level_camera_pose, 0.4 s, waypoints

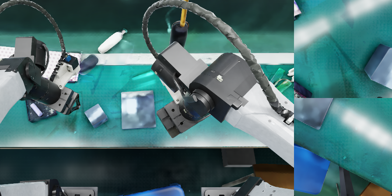R 84 541 192, -4 98 19, 85 -7 52, 89. L -237 645 267, 17 97 15, 89 -9 -44, 65. Camera 720, -1 92 40, 100 1 0
R521635298496598519585493552089 L441661317517597515589491456065

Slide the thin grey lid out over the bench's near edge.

R504645306498599510575495566088 L431659320509599512598493483064
